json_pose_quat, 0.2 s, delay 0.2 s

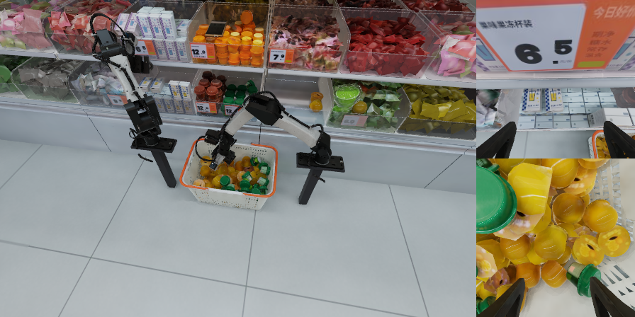R 66 76 218, 5 13 -99, 37 92 14, 73. L 192 442 686, 83 -2 -55, -2 -100 1, 94. Camera -677 -130 1198, 62 10 -78, 15 -99 -1
{"right": {"position": [0.066, 0.076, 0.218], "rotation": [0.009, 0.192, 0.979, 0.070], "gripper": 0.073}, "left": {"position": [0.192, 0.442, 0.686], "rotation": [0.008, 0.882, -0.006, 0.472], "gripper": 0.094}}

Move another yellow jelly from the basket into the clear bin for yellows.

{"right": {"position": [0.061, 0.077, 0.177], "rotation": [-0.069, 0.155, 0.983, 0.077], "gripper": 0.074}, "left": {"rotation": [0.008, 0.881, -0.006, 0.473]}}
